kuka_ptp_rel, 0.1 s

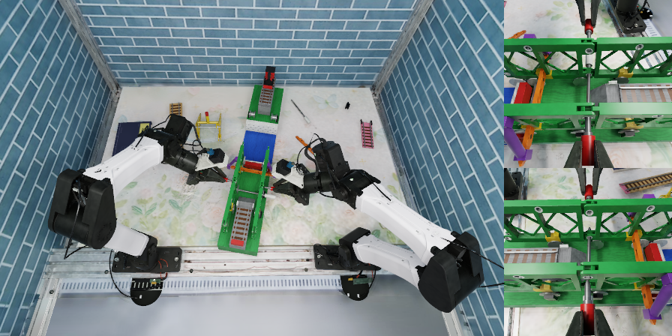R joints 30 55 34 -27 -38 -34, 174 -85 162, 15 80 -58, 98 -19 -1, 11. L joints -20 84 55 -48 54 74, 209 81 160, -16 -81 -57, -98 19 0, 11. Camera -171 13 890, 49 -3 -87, -1 -100 2

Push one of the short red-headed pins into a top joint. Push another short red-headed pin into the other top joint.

R: GRIP(0.0)
L: PTP_REL {A1 -0.21, A2 -0.04, A3 -0.08, A4 0.30, A5 -0.06, A6 -0.33}
L: GRIP(0.0)
